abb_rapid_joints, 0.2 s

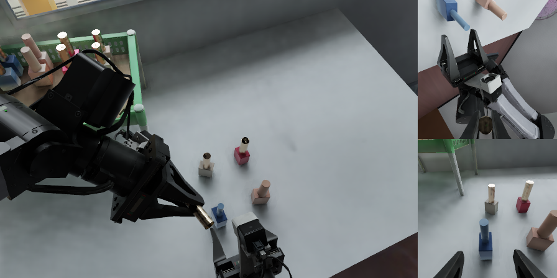R joints 85 97 18 42 62 36, 167 -49 64, 91 29 -30, 30 -96 -2, 59. L joints -38 81 62 -43 52 -75, 168 16 205, -25 -79 -55, 50 -60 63, 14. Camera 24 13 627, 49 -5 -87, -6 -100 3
T_ROB_R: MoveAbsJ [85.1,96.6,17.6,41.8,62.3,35.5], vmax, fine, tool0;
T_ROB_R: g_MoveTo 58.8;
T_ROB_L: MoveAbsJ [-37.8,80.7,61.6,-42.5,52.3,-74.8], vmax, fine, tool0;
T_ROB_L: g_MoveTo 14.1;

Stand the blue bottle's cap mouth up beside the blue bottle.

T_ROB_R: MoveAbsJ [92.8,72.6,16.0,16.2,65.6,58.1], vmax, fine, tool0;
T_ROB_R: g_MoveTo 59.9;
T_ROB_L: MoveAbsJ [-36.9,84.9,60.2,-36.4,58.1,-96.0], vmax, fine, tool0;
T_ROB_L: g_MoveTo 0.0;
